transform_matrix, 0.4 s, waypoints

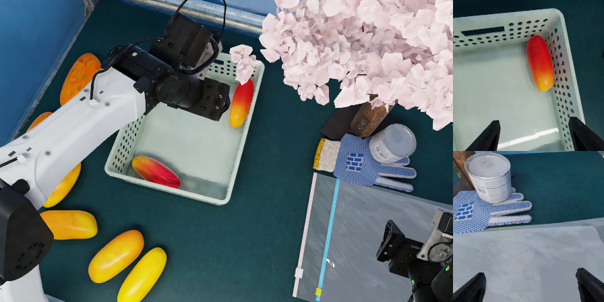R 371 -309 59, 81 1 -59, 1 -100 -1, 92. L 486 152 136, 42 -21 -88, -13 -98 18, 73. Camera 161 6 762, 35 11 -93, 31 -95 0
right matrix: 0.586 0.005 0.810 0.371 -0.004 -1.000 0.010 -0.309 0.810 -0.009 -0.586 0.059; gripper: 0.092
left matrix: 0.901 -0.128 0.415 0.486 -0.040 -0.976 -0.214 0.152 0.433 0.176 -0.884 0.136; gripper: 0.073

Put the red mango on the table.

left matrix: 0.879 -0.106 0.465 0.523 -0.014 -0.980 -0.198 0.143 0.476 0.167 -0.863 0.130; gripper: 0.074
